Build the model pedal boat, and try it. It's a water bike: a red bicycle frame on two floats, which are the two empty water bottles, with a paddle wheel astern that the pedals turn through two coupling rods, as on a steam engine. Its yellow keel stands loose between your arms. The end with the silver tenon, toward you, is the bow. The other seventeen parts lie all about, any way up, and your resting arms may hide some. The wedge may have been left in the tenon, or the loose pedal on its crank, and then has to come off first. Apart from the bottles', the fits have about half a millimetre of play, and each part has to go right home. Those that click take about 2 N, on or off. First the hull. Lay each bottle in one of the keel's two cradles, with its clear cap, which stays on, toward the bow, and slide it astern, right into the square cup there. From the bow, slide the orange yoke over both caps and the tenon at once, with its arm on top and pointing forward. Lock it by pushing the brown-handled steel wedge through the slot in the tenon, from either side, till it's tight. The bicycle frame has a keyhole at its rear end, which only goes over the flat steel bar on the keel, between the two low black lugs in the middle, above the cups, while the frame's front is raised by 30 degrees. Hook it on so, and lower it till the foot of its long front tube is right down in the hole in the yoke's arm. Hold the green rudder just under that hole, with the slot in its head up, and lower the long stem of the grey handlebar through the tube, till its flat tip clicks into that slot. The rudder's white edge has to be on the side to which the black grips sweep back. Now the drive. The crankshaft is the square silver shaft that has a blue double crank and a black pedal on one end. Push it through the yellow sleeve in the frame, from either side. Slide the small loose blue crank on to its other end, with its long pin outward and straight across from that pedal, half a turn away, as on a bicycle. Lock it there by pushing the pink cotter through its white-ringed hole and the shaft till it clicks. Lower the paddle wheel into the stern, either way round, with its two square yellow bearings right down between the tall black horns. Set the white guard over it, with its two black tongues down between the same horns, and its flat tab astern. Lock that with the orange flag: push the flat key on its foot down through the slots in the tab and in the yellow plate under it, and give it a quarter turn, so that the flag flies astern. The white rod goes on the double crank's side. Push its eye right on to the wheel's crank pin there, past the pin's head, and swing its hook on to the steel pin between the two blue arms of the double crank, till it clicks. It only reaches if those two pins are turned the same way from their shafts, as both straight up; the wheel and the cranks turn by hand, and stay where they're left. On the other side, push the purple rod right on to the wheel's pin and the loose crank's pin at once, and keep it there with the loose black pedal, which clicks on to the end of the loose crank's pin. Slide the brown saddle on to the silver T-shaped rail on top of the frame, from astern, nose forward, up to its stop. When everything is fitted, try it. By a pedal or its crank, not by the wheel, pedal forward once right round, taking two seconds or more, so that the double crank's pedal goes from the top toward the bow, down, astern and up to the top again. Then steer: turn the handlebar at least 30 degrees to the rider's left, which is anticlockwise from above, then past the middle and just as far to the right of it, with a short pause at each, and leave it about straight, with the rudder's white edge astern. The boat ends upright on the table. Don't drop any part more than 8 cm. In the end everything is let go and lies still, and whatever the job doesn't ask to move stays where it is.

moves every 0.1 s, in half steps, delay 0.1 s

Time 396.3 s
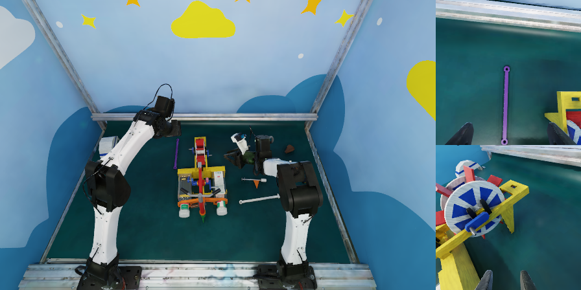C552 R511697393416537541552527581026 L447677410503582557599492507070

L445472531516506497500
L441480526515508499500
L433484526515508499500
L449476525515506499500
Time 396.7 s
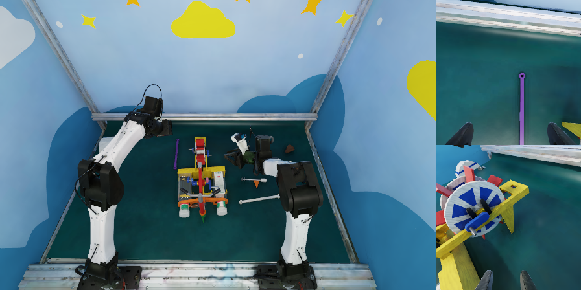C552 R511697393416537541552527581026 L437680413503581558599491507070

L447476524516506499508
L444476520517508501508
L432482518517508501500
L449476517517508501500
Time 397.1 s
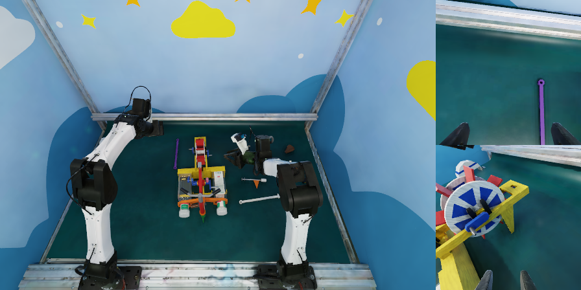C552 R511697393416537541552527581026 L426683416503580560599491508078

L442474517519506500500
L442474515520508502500
L430476512520508504500
L447472513518508503500
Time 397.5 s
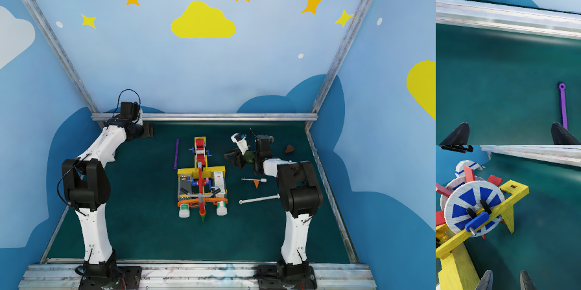C552 R511697393416537541552527581026 L414686416502578562599491508078

L440472511520506504507
L442472508520508504507
L430480504521508506500
L446474507518508505500
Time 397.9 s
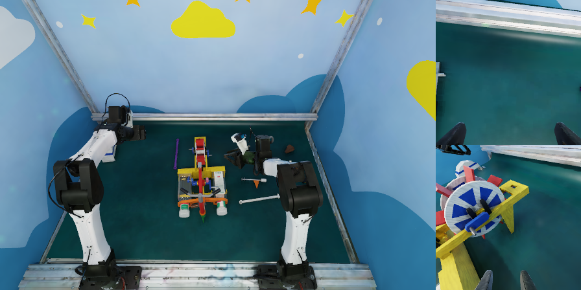C552 R511697393416537541552527581026 L403689416501576564599492508084

L441472505521506506500
L442472502521508508500
L433476494521508508500
L448472500520508508500
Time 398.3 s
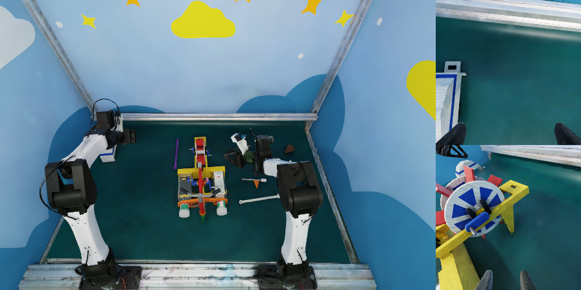C552 R511697393416537541552527581026 L391692414499574567599493509084

L442472498520506508500
L444472495522506510500
L434478486520506510500
L447474492520506508500
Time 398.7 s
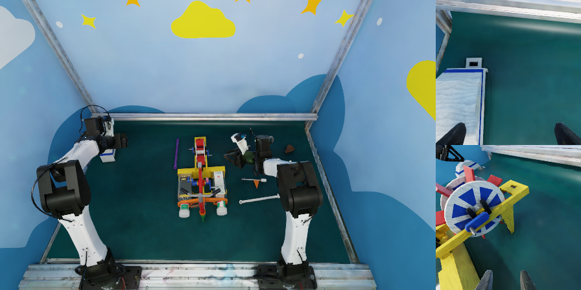C552 R511697393416537541552527581026 L381695410497572569599495509084

L447474492518504509500
L455476491518506509500
L458478488515504508500
L463478491513504508500
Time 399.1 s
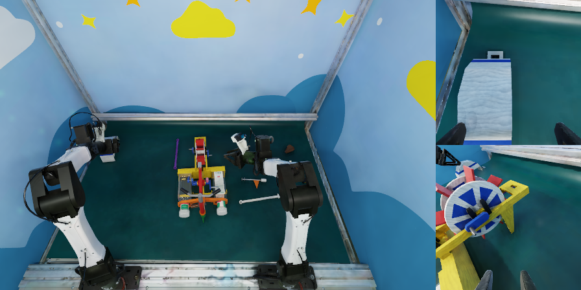C552 R511697393416537541552527581026 L371698406494571571599497511084

L470472499513504506500
L485476511513506506500
L496480520512506505500
L499486523509506503500
